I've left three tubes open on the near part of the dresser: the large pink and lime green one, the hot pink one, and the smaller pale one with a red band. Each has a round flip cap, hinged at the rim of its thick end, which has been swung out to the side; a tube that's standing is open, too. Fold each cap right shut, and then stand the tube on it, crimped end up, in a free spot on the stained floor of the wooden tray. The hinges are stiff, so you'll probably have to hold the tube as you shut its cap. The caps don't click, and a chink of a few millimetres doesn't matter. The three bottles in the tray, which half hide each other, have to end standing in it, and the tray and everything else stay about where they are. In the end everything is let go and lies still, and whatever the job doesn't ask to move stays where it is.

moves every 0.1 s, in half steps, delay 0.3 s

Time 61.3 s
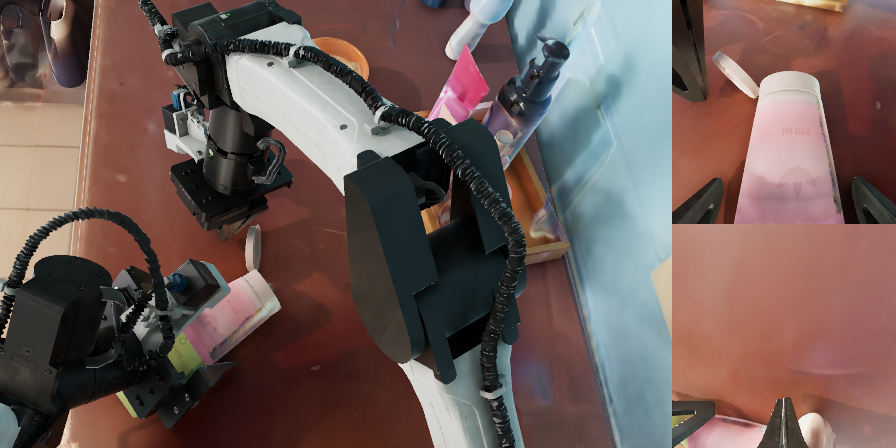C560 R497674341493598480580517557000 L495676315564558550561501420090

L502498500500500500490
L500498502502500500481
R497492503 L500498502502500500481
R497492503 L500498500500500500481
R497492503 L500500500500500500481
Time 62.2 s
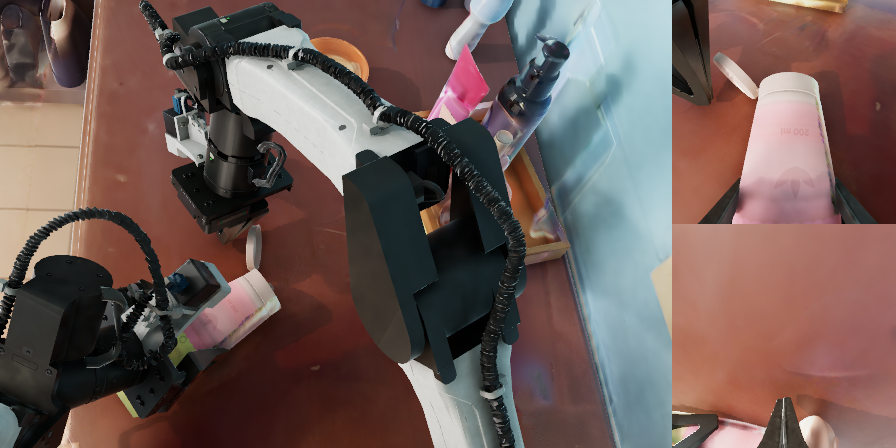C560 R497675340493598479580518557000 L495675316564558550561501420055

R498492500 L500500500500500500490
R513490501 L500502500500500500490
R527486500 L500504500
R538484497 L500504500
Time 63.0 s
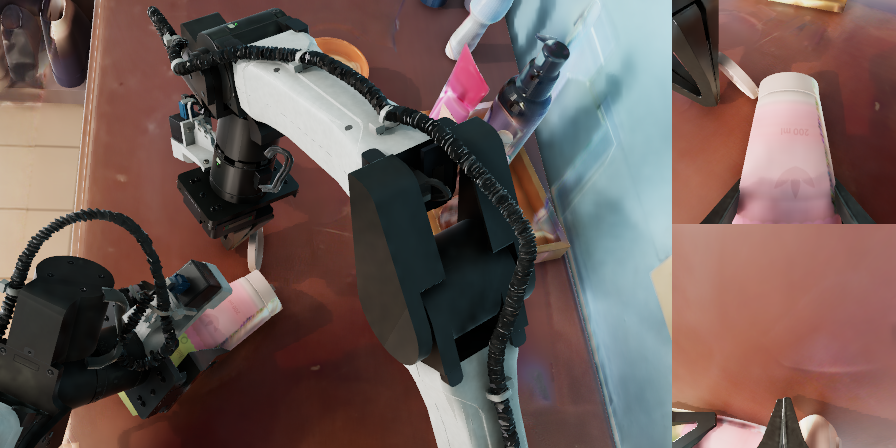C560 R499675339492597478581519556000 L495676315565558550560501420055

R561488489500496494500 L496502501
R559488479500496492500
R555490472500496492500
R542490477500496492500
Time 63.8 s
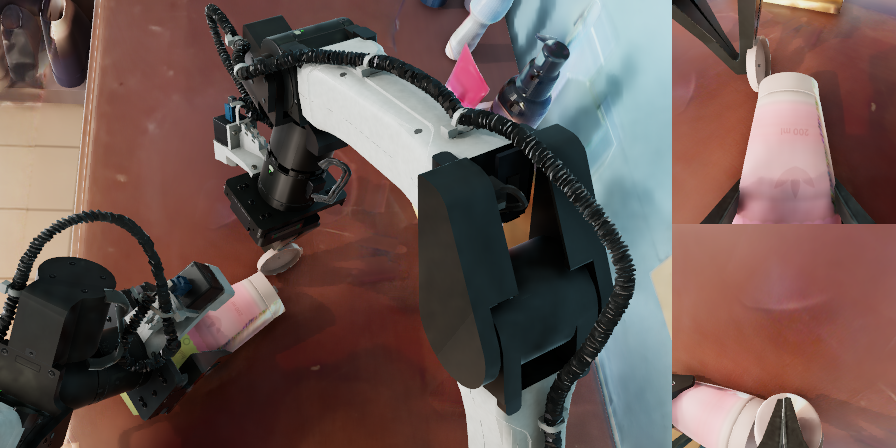C560 R509672336489597480581520555000 L496676315566557549559501420055

R524496490498496492500
R524496490498496492500
R520496491496498493500
R522498480496498493500
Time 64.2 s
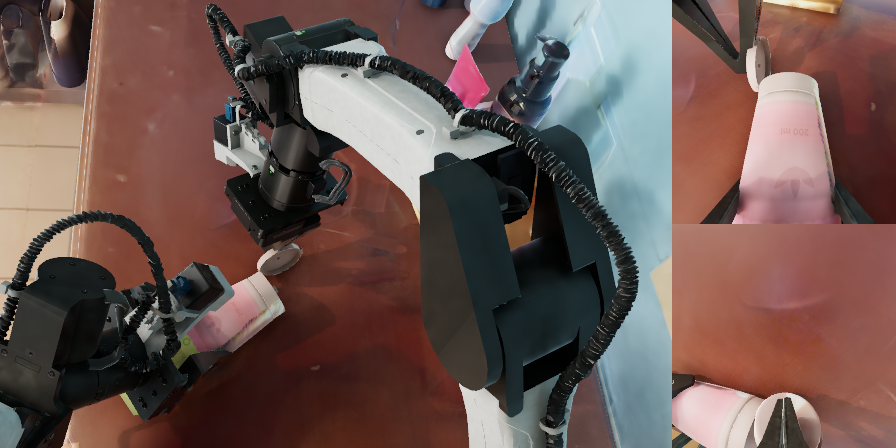C560 R510672336489598481580520556000 L496676315566557549559501420055

R519498469495498495500
R516498457
R508498459
R497500462
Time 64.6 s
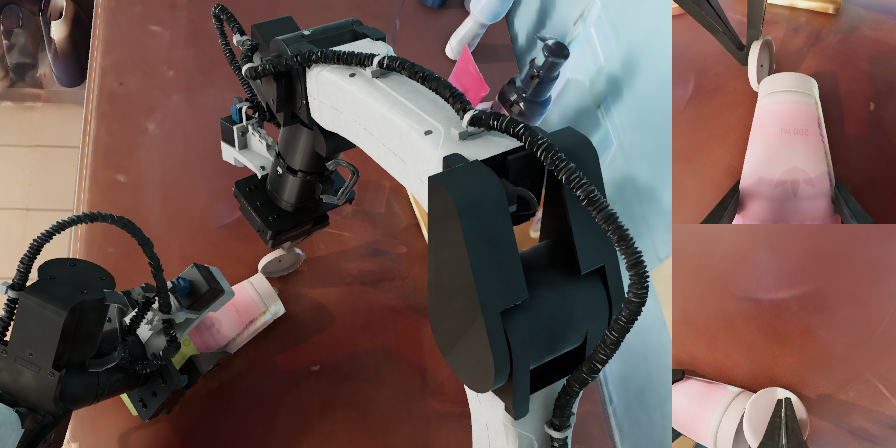C560 R512671336492598481580518557000 L496676315566557549559501419055

R484502467
R477502473503502505500
R468502479504502507500
R463500484506502509500
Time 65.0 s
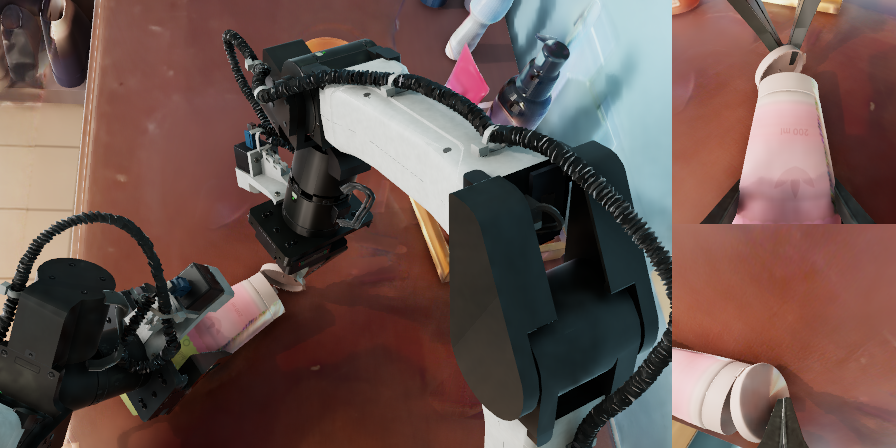C560 R518671327496597478581516557000 L496676315566557549559501420055

R460500497507504511500
R463500499507504513500
R465500498507504513500
R466498494507504513500
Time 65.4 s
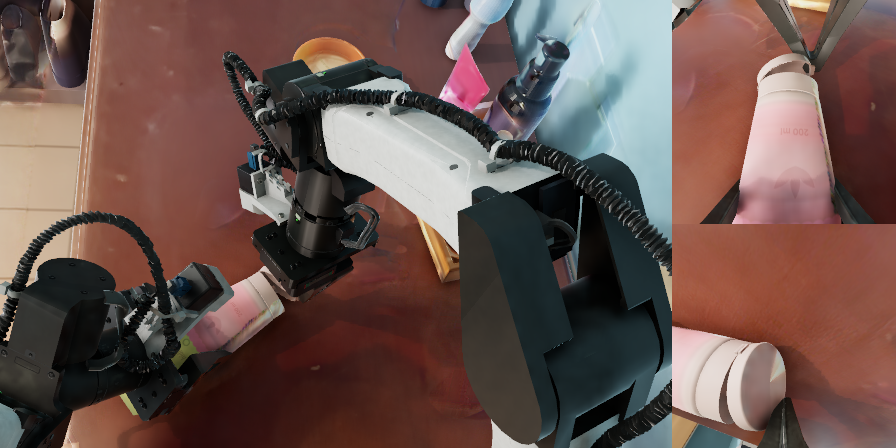C560 R519672323498597477580515558000 L496676315566557549560501420055

R466498494507504513500
R463498499505502513500
R460498506505502513500
R460498512507504513500
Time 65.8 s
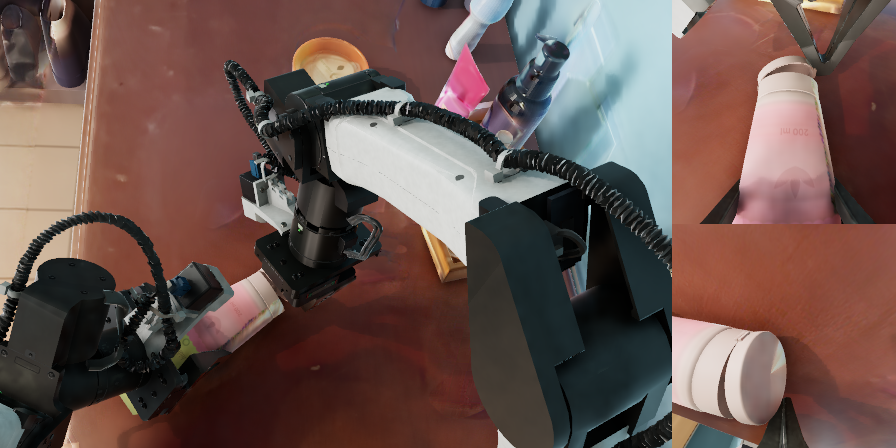C560 R519672321499597477581515557000 L496676315565557549560501420055

R460498512507504513500
R460498512507504513500
R460498514507504513500
R465498515507502513500
R471498515507502511500
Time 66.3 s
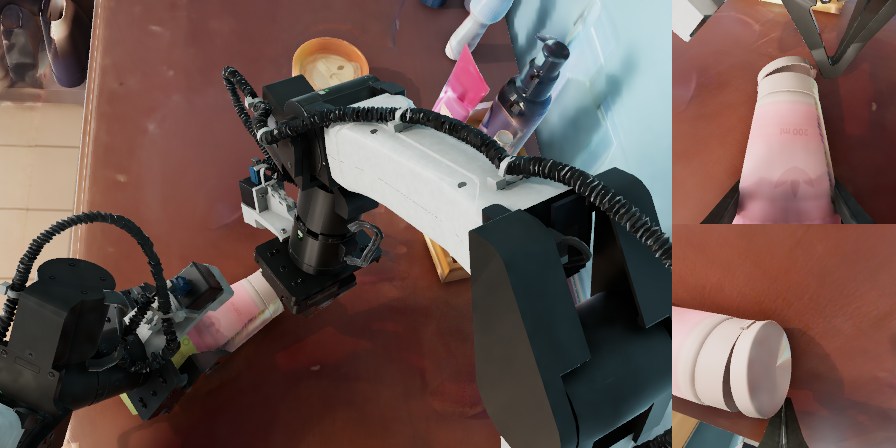C560 R519672320499597477581515557000 L496676315565557549560501420055

R477498516507502511500 L503502497
R483498515506500507500 L503502497
R489498513505500505500 L505500495
R490498511 L507500494
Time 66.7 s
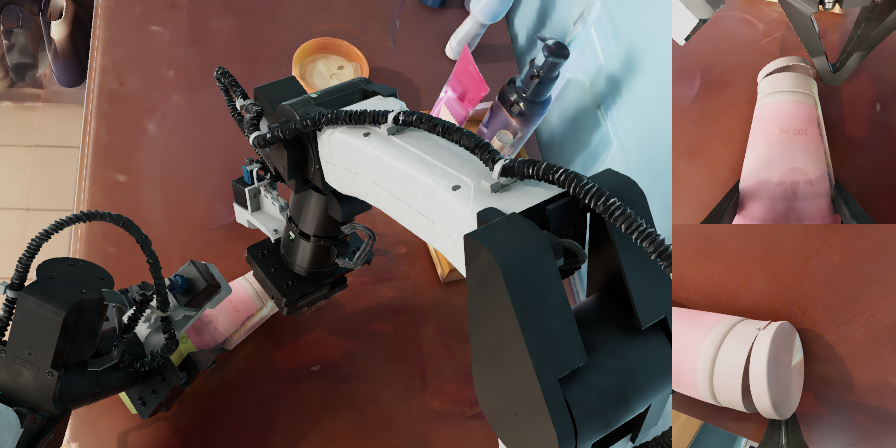C560 R516672319496597477581517556000 L495676316564558551561501421055

R492498510 L507500494
R492498510 L507500494
R494498510 L505500495
R494498510 L505500495
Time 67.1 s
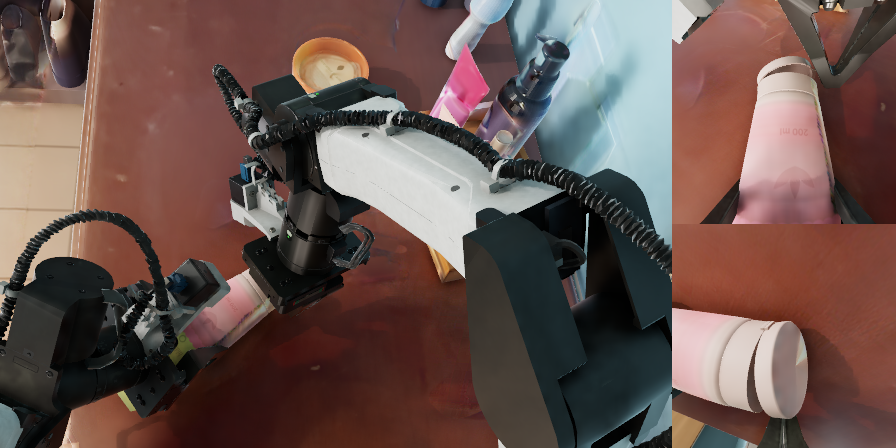C560 R516672320495597478581517556000 L494676316564558551562502421055

R494498508 L505500495
R496498507 L505500495
R498498507 L505502495
R497498505 L505500495
R497498505 L505500495
R497498505 L505502495
R497500505 L505502495
R499500504 L505502495
L505500495
L505500495
L505502495
R521496511500500502504 L503502495
R546494520 L503502495
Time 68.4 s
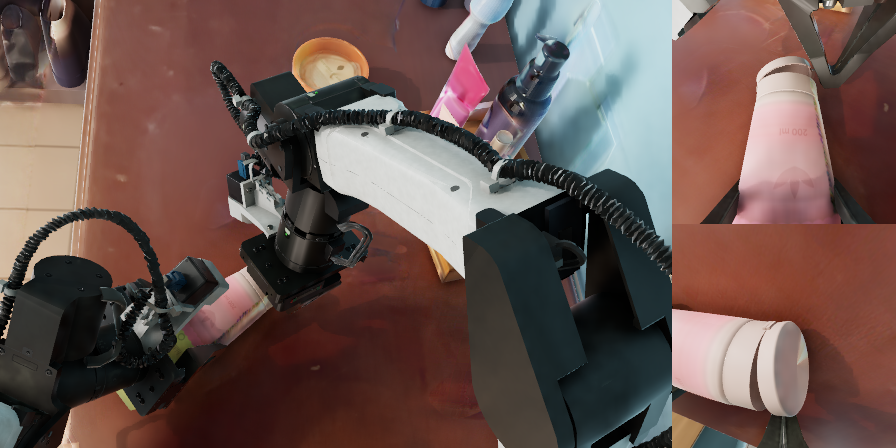C560 R515672320494598479581517556000 L494676316563558552562502422055

R546494536 L503502495
R542494552 L502502493
R519502543500500492500 L502502493
R502520516493498489500 L500502494
R508540482484498483500 L499502496
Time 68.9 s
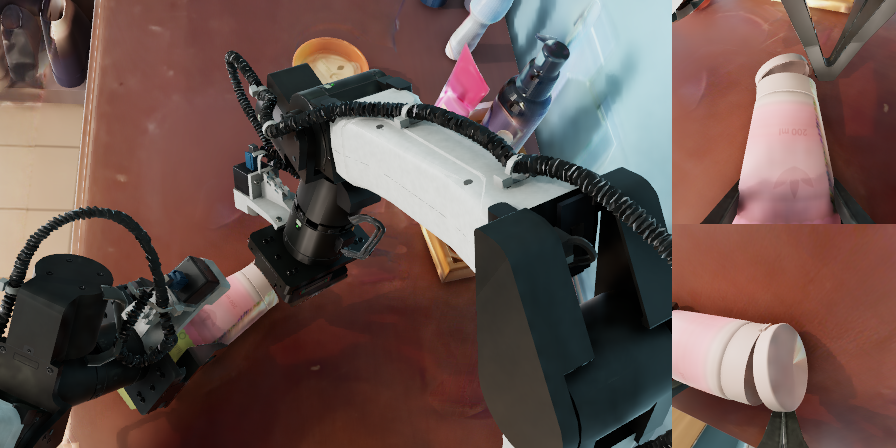C560 R517669326488598482580520556000 L495676317564557551561502421055

R510546456479498482500
R508548449477498483500
R507548445477500483500
R514548447477502483500
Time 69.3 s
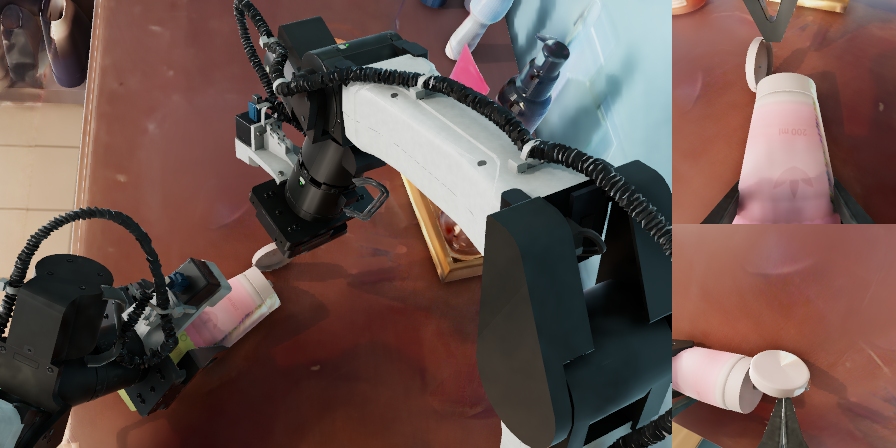C560 R514666333486598489580518558000 L495676316565558550560502420055

R520550448477504483500
R522550447475504483500
R521550445475504483500
R519548444477504483500
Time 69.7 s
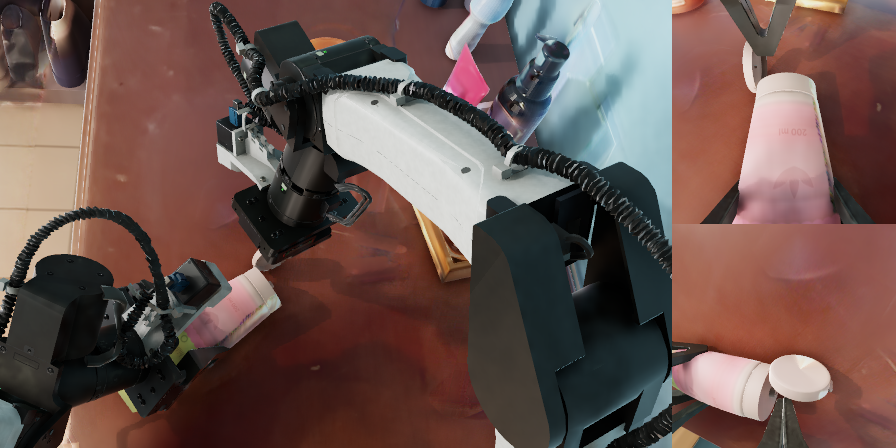C560 R510666331486598489578518560000 L495676316565557550560501420055

R521548443477504483500 L496500501
R526546448477504483500 L496500501
R526544448475502483500
R526544448475502483500
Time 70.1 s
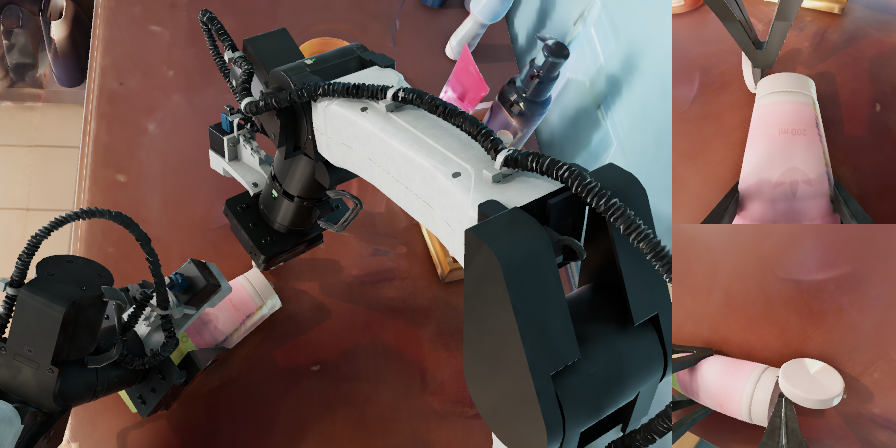C560 R509667330486598489579517559000 L495676316565557550560500420055

R526544448477502483500
R529544450477502483500
R529544450477502483500
R525538453478502485500
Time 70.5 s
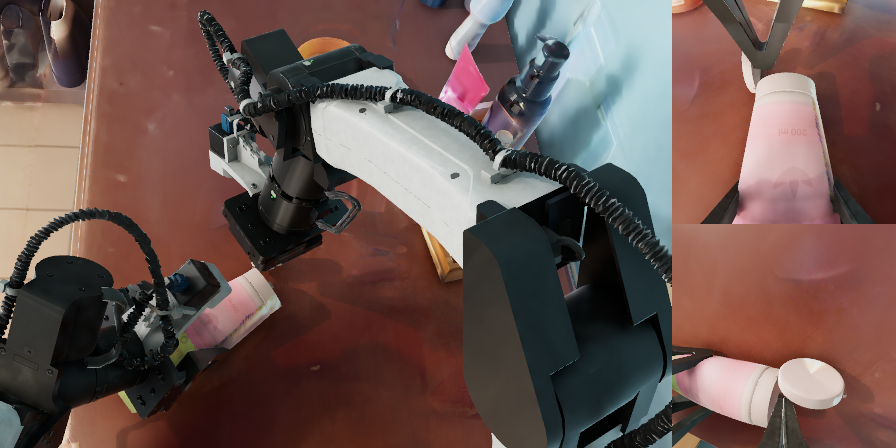C560 R509667330486598489579517559000 L495676316565557550560501420055

R520530458479500489500
R516518463482500492500 L499500504
R511506468484500496500 L499500504
R507500471487500497500 L498500507
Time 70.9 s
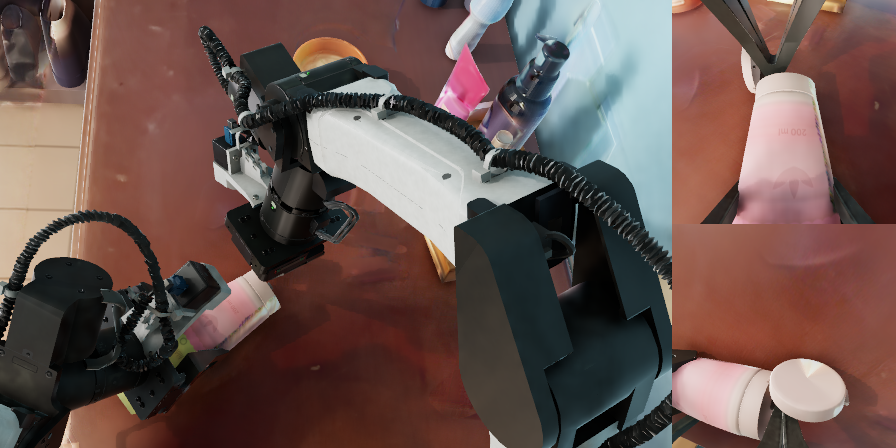C560 R511672328491599487580515557000 L495676315565557550560501420055

R505500472487500497500 L498500507
R506500474487500499500 L498500507
R504500476489500499500 L498500507
R503498479490500500500 L498500507
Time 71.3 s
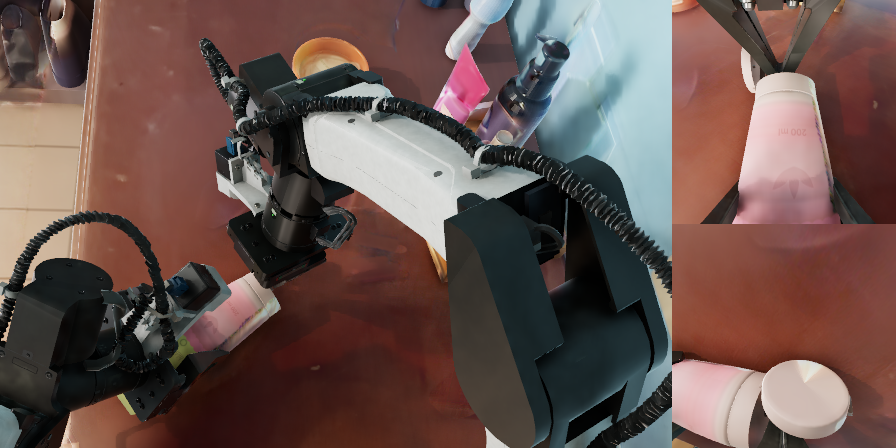C560 R512673327492599485581515557000 L495676315565558549560501420055

R501498479492500500500 L498500507
R501498481492500500500 L498500507
R501498481492500500500 L498500507
R500498482492500500500 L498500507
R500498482492500500500 L498500507
R500498484492500502500 L498500507
R498498484492500502500 L498500507
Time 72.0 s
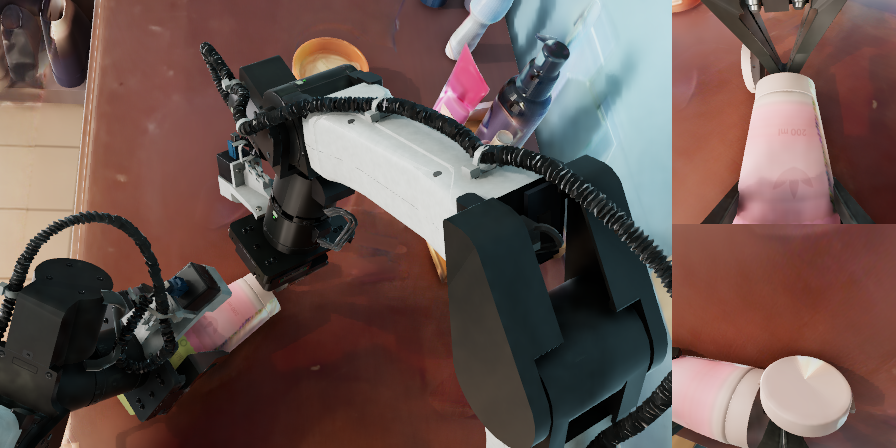C560 R512673327493598484581515557000 L495676315565558549560501420055

R499498486494498501500 L498500507
R499498486494498501500 L498500507
R497498486494500501500 L498500507
R497498486494500501500 L498500507
R497498486494500501500 L498500507
R497498486494498501500 L498500507
R497498486494498501500 L498500509
R497498488494498501500 L498500509
R497498488494500501500 L498500509
R497498488494498501500 L496500509
R495498489495498503500 L496500509
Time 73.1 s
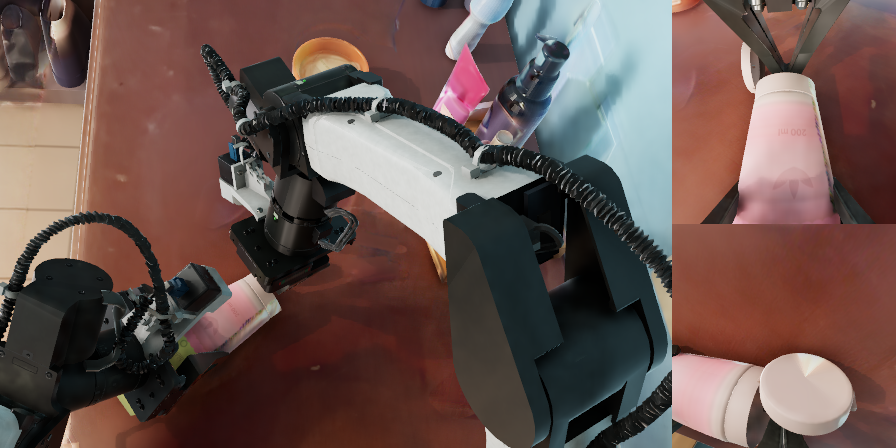C560 R513673326494598483581515557000 L495676315566558549559501420055

R495498489 L496500509
R495498489 L496500509
R495498489 L496500509
R511486501 L496500509
R526474514 L496500509
R528448520 L496500509
R519426534 L496500509
R500416560511498503500 L496500509
R490416577517498502500 L496500509
R482444593520498499500 L496500509
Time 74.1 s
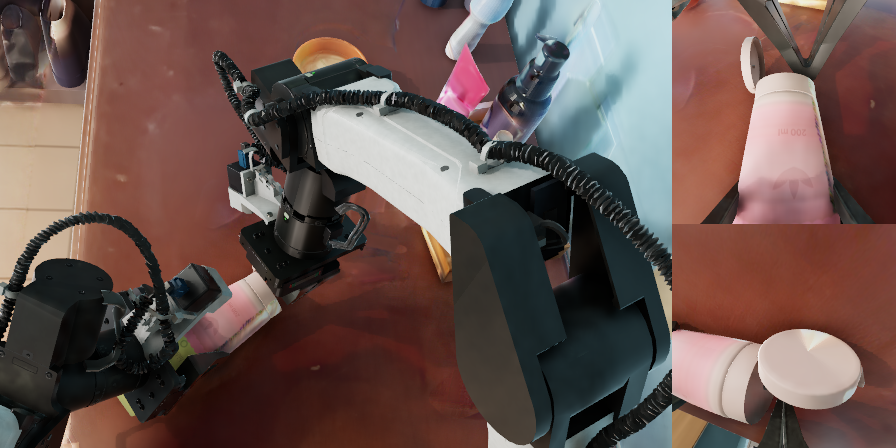C560 R515670322494596474581520555000 L495676315566558549559501420055

R478468602519498495500 L496500509
R475494605519498495500 L496500509
R472506604519498495500 L498500507
R488502583519500495500 L498500507
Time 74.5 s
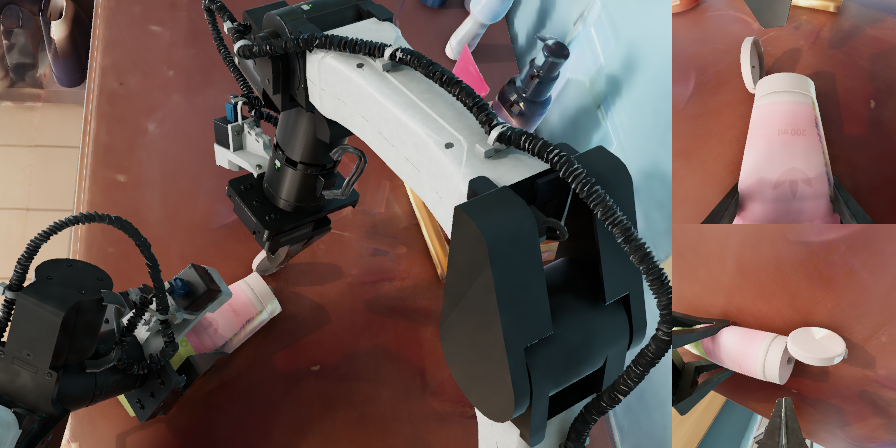C560 R510660328490596472580524554000 L495676315566558549559501420055

R505510571522500497500 L498500507
R517518560524502496500 L498500507
R519524559524502498500 L498500507
R517524562526502498500 L498500507
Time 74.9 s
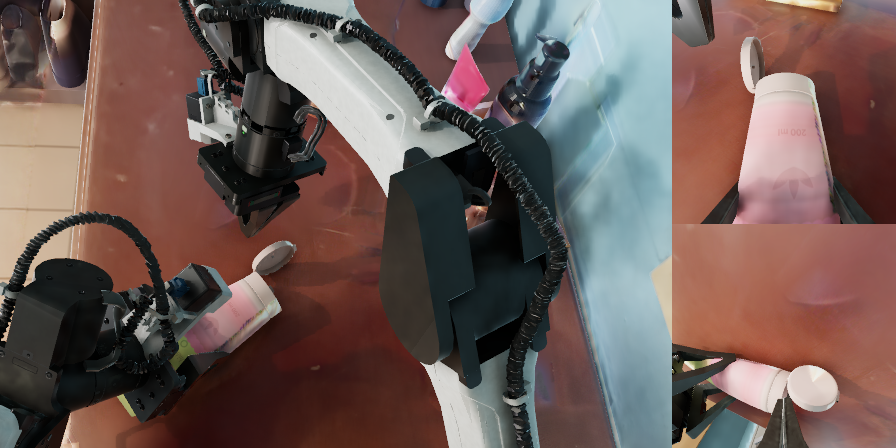C560 R504663336492595469580525555000 L495676315566558549559501420055

R515522568529502499500 L498500507
R516522572531502501500 L497500505
R518524572531502501500 L497500505
R517522570531502501500 L497500505
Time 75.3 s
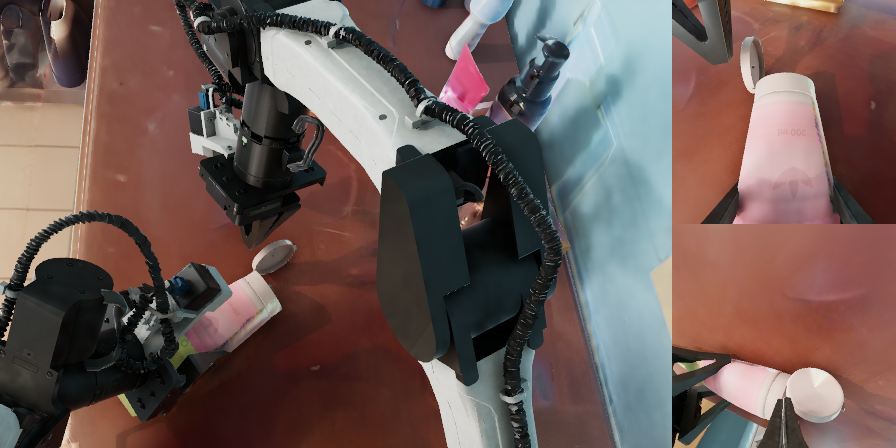C560 R504666334493594467580525554000 L495676315566557549560500420055

R516518572531500501500 L497500505
R514514575533500502500 L497500505
R516514574533500500500 L497500505
R516510572531500501500 L497500505
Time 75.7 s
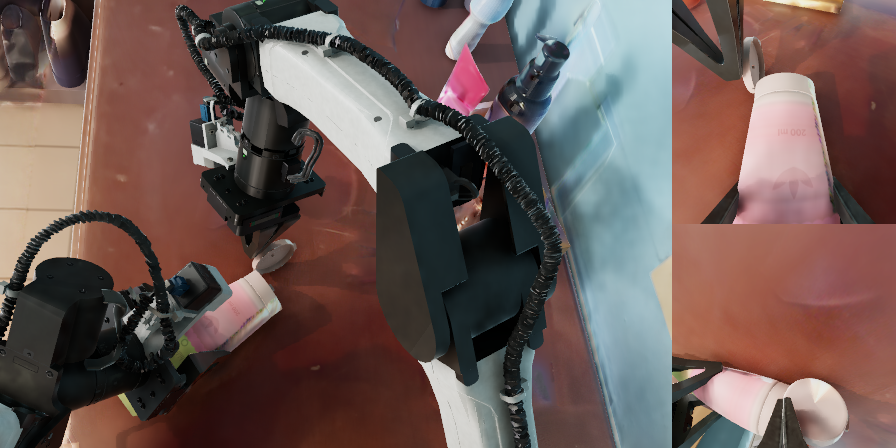C560 R505670334494594466580525554000 L495676315566557549560500420055

R516502572531500501500 L497500505
R516500572531500501500 L497500505
R515500570531500501500 L497500505
R515500570531500501500 L497500503
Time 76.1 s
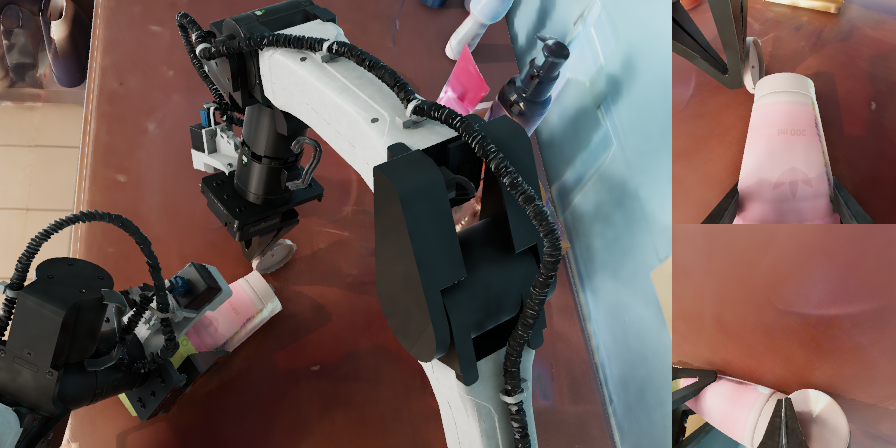C560 R505672334493594467580525554000 L495676315566557549560500420054

R515498570531500501500
R516496566529500499500
R516494556524500498500
R508492541520498497500
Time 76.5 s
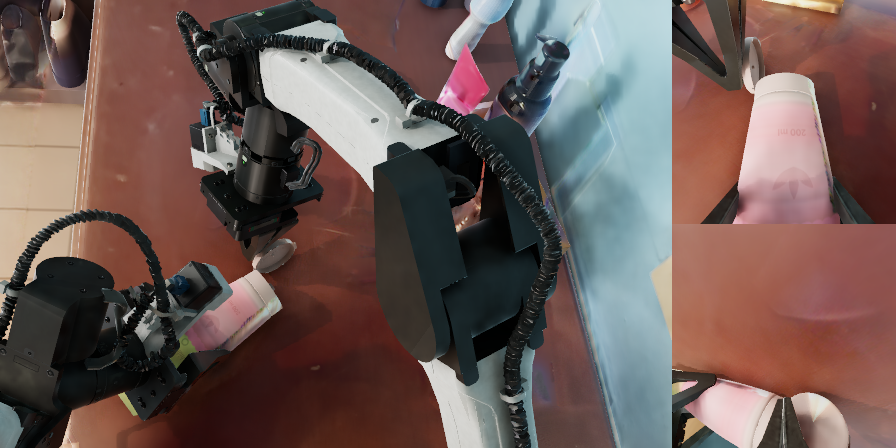C560 R505672335492595469580525554000 L495676315566557549560500420054

R500490527515498501500
R496488517511498501500
R494488510507498502500
R495486505
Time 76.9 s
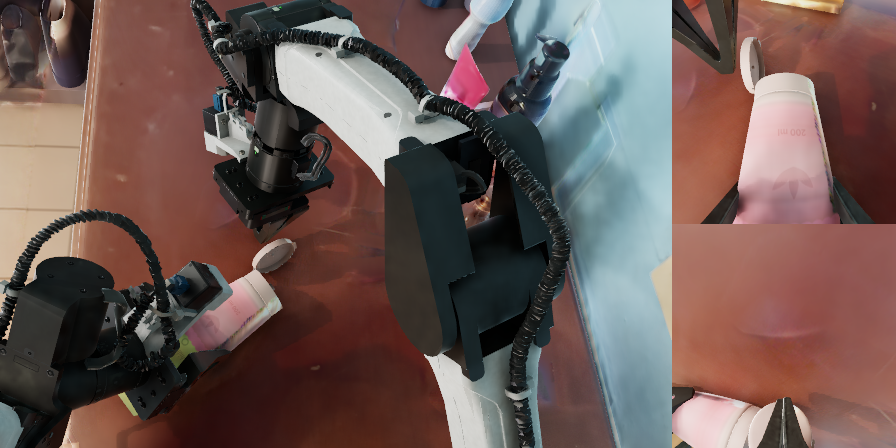C560 R507673341493597476581519556000 L495676315566557549560500420054

R495486503
R494486501
R496490499
R499492496
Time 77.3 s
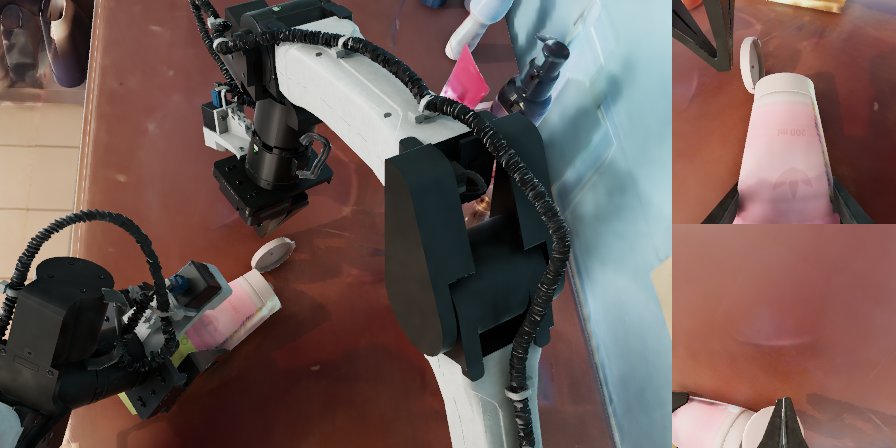C560 R507673342493598479580518557000 L495676315565557549560501420054

R500494498
R501496498
R501500496
R501500496
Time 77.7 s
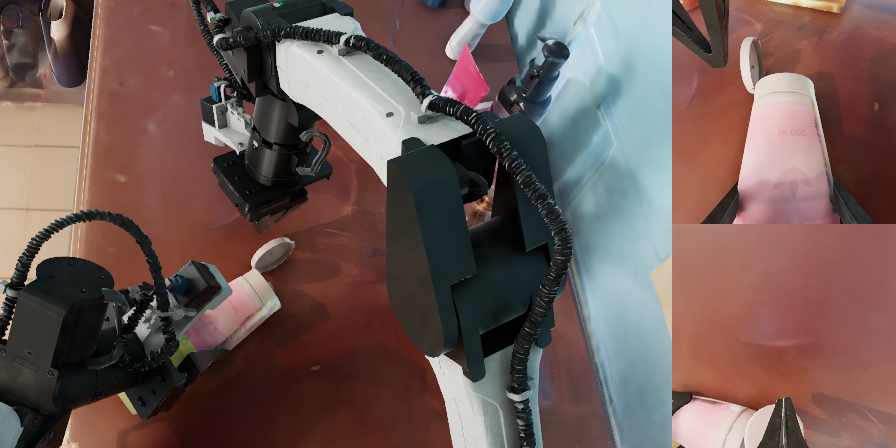C560 R507672343493598480580518557000 L495676315565557549560501420054

R501500496
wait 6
R509500487
R517500477
R523502468
R523506469
R521510478
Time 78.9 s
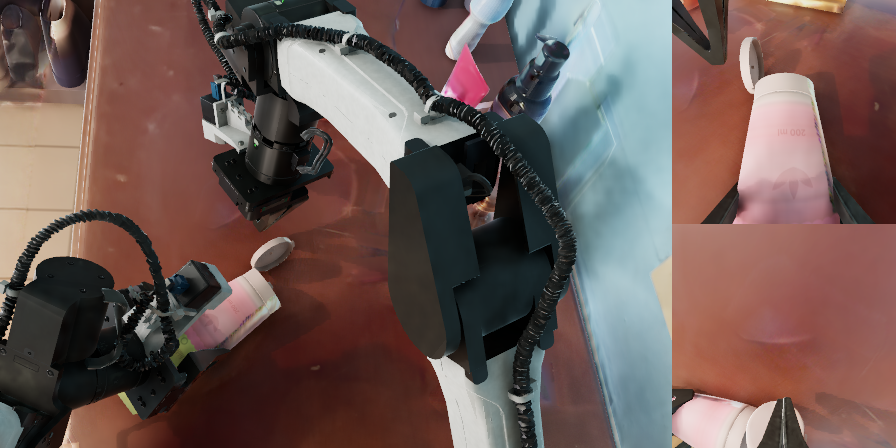C560 R508671341493598480580518557000 L495676315565557550560501420054

R521514478
R525516467
R527516460493500498500
R524518455493500496500
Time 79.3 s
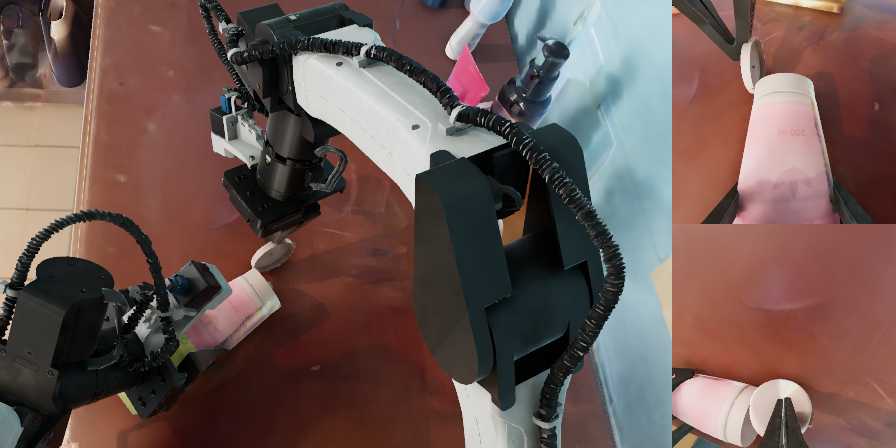C560 R510669337492598482580517558000 L495676315565557550560501420054

R519520452493500496500
R513522452493500496500
R506522457493502496500
R500520465493502498500
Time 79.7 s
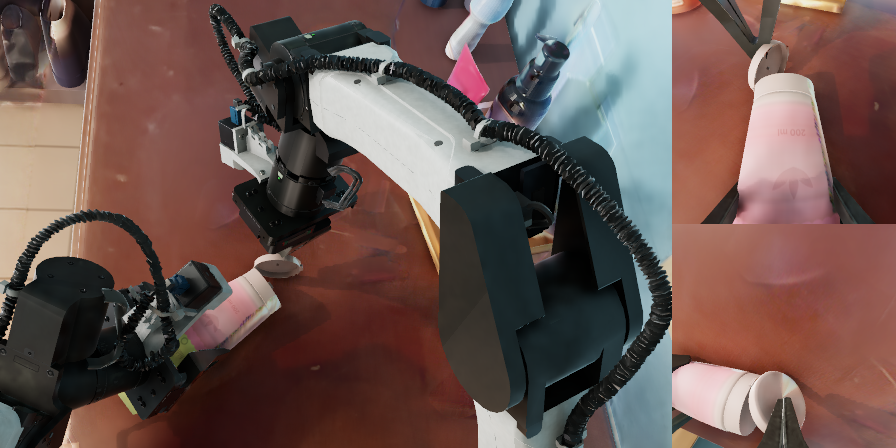C560 R513669332491598483580517558000 L495676315565557550560501420054

R496518474
R491518473
R489518472
R488518468
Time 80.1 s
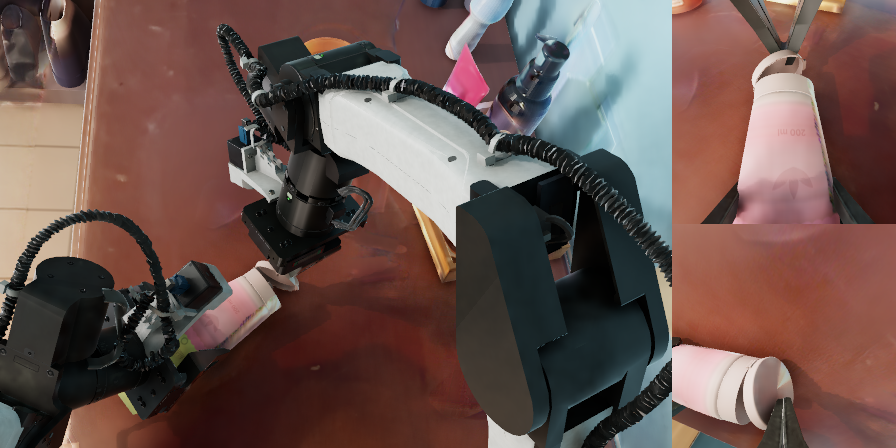C560 R515670329493598481580517558000 L495676315565557550560501420054

R486516468
R487516472
R489516480
R492516483
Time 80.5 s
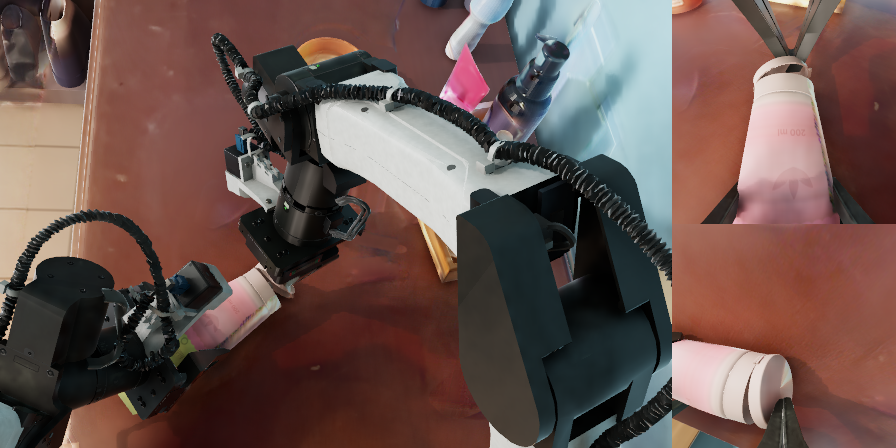C560 R514670326493598481580517558000 L495676315565557550560501420054

R492514485
R492514485
R492514485
R491512488
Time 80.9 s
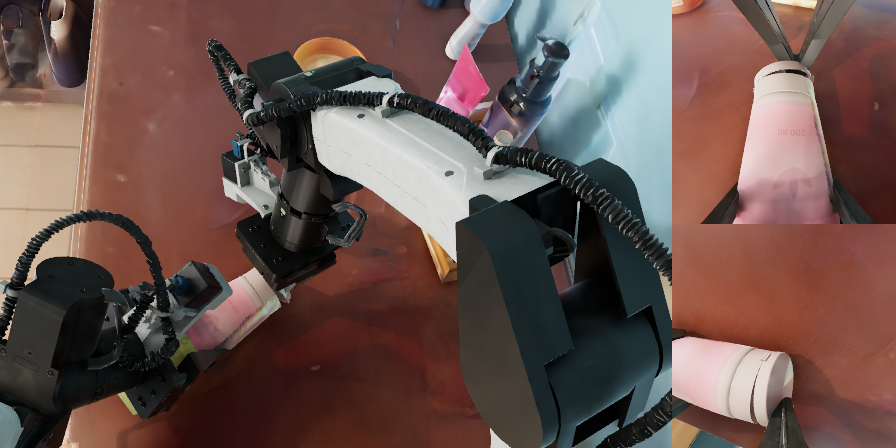C560 R514670325493598481580516558000 L495676315565557550560501420054

R492510492
R490506492
R490506492
R490506492
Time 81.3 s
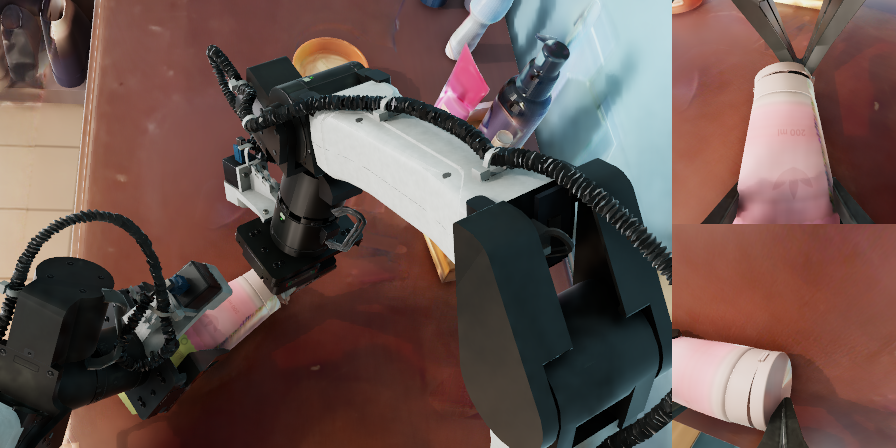C560 R514671325494598481581516557000 L495676315565557550560501420054

R492504492
R492504492
R492504494
R492502494
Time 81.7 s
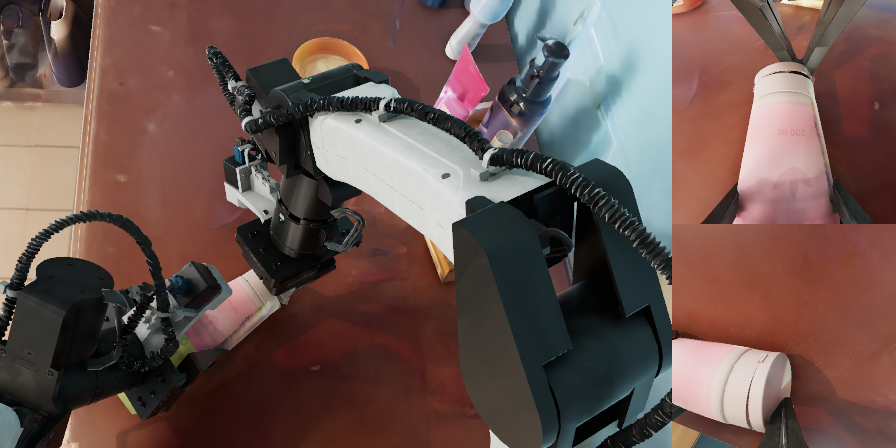C560 R514672325494598481581515556000 L495676315565558550560501420054

R492502494
R492502494
R492502494
R492502494
R492502494
R492502494
R492502494
R492502494
R494502493
R510498508 L502500500500500500504
R528494522
R526496520 L500500502500500500532
R525496518 L500500502500500500532
R526496520 L502498501500502498519
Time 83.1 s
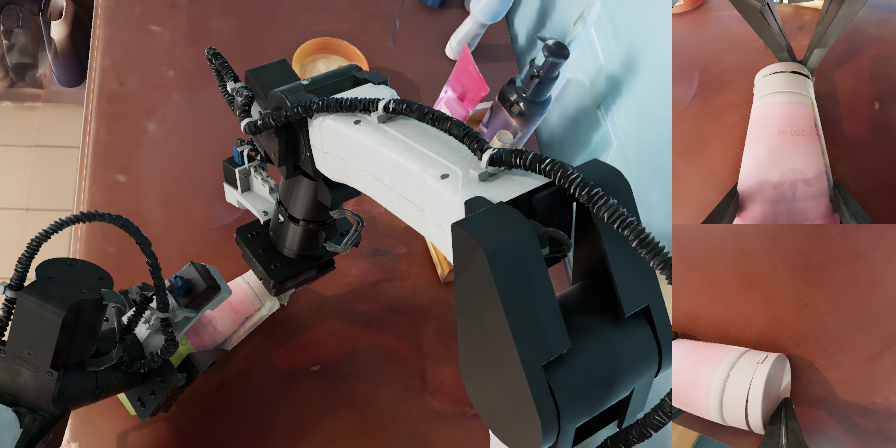C560 R514672325494598481581516557000 L495676315565558550560501420054

R533498525504500491500 L506494500
R535500526505500488500 L506494500
R536500528505500488500 L508494500501504496500
R537472534505500488500 L501462496501504496500
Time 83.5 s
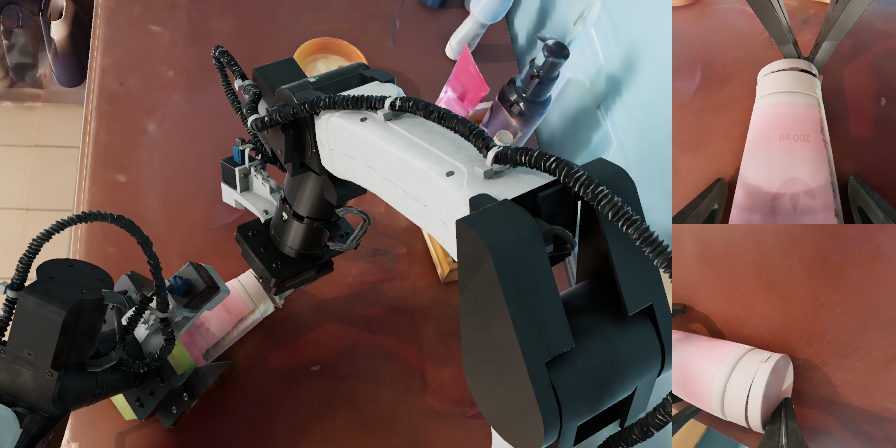C560 R512671323488597478580523556000 L494677315563559550562501421085

R541446539505500488500 L489428490
R534438529507490488540 L476408502499502494500
R527448510506476484540 L467398518496500491500
R525470494502476483540 L474432519492500494500
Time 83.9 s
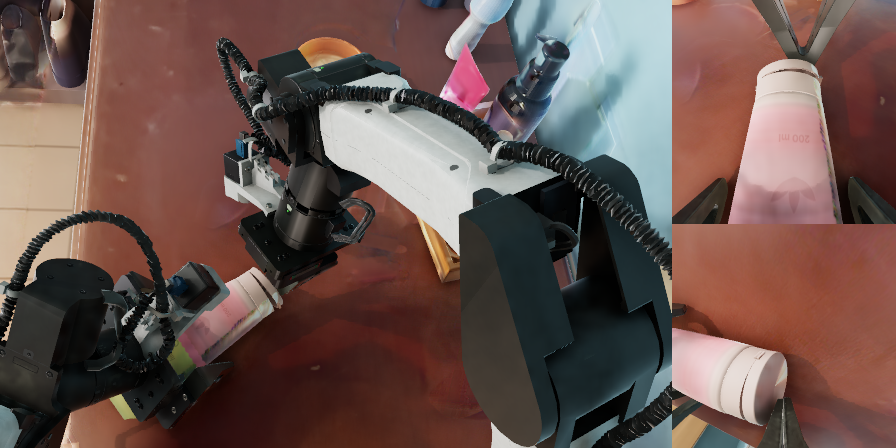C560 R514667327489597479580522556000 L493675314563560550562500421085

R520482491502472483540 L473464523485502491500
R513492493504468484540 L469478534483500488500
R506496492506464484527 L461472559484496483500
R505498497507472486511 L479472547492502485500
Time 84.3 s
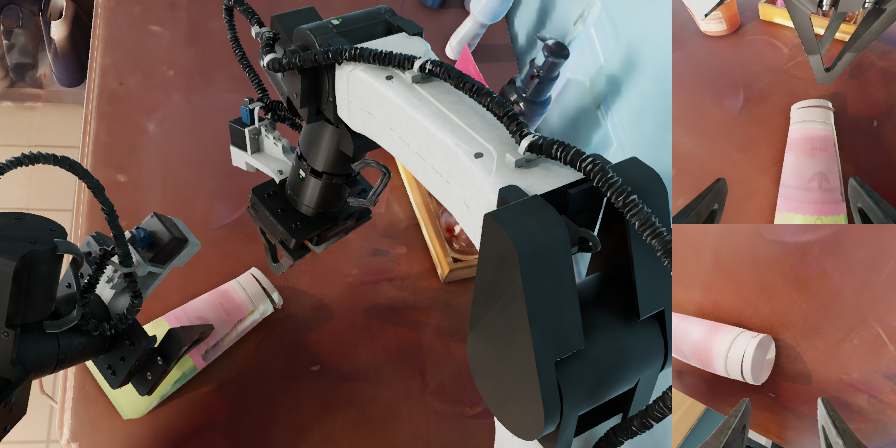C560 R516661329493598479575519563067 L487663318562559552565497424085

R506500499507472486500 L478472543494502485500
R507498502509470485500 L469472543494502483500
R504498501508464484500 L453470559491498480500
R500498500508462484500 L446466563494496477500
